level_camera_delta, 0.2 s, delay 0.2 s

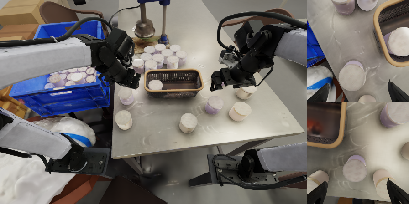R 264 425 345, -7 97 21, 99 4 16, 92. L -125 439 392, 12 92 37, 95 1 -33, 91. Camera 562, -2 83 55, 100 3 0

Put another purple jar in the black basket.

R497527491493499497500 L487515493499505502501
